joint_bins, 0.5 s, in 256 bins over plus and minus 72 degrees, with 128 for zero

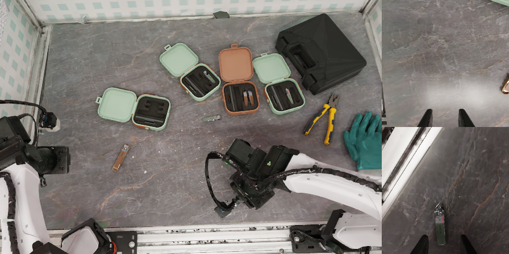R joints 56 84 48 -48 -13 -71, 111 -77 40, -13 20 -97, 80 60 2, 33. L joints 29 67 47 -54 9 29, 215 394 102, 33 0 -94, -1 -100 0, 28. Camera -20 47 880, 37 1 -93, -3 -100 -2

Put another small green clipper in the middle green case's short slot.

128 130 124 134 128 128 91 128 128 128 128 128 128 78
